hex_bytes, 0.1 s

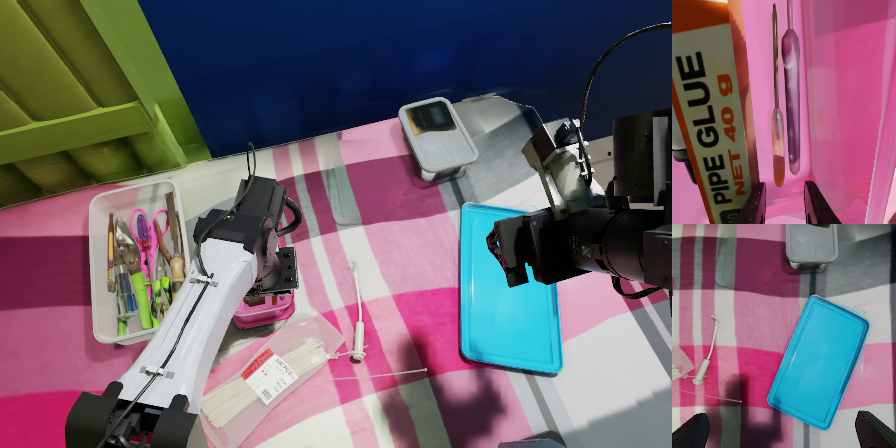R 224 452 190, -12 89 45, 96 -1 28, 92. L -104 704 202, 4 100 6, 99 -5 11, 26. Camera 757, 0 91 41, 100 0 0

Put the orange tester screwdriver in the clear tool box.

8008008008008008000007FA7FC80A7FA7FB807B53
